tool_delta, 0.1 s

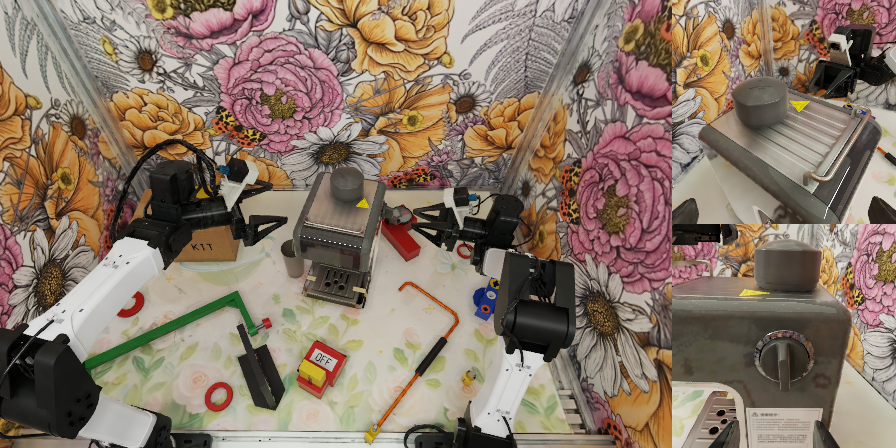R 184 657 556, -96 0 27, 27 -1 96, 41. L -129 545 504, 90 22 39, 38 6 -92, 95. Camera 883, 0 77 64, 100 1 0

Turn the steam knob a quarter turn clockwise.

R500500500500500500499 L509491530501488495501
